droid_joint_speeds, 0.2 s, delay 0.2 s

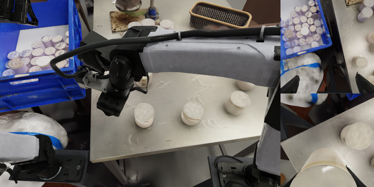R joints 67 112 94 -54 -2 -8, 165 116 115, 8 32 -94, 97 -25 0, 65. L joints 12 76 100 -84 6 12, 276 343 313, 51 1 -86, -1 -100 -2, 92. Camera -95 9 565, 55 5 -83, 5 -100 -3

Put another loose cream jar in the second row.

[-0.32, -0.10, -0.14, 0.00, -0.02, -0.12, 0.37, 0.00, 0.00, 0.00, 0.00, 0.00, 0.00, 0.00]
